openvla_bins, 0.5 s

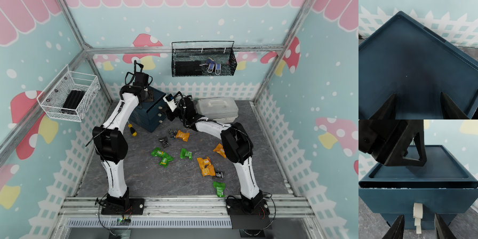R -92 -66 903, -81 -27 52, 55 -66 52, 41. L -198 -132 901, -6 -6 100, 100 -8 6, 59. Camera 859, 0 -63 -78

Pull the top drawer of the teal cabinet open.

116 123 134 129 127 127 109 128 128 128 128 128 128 160
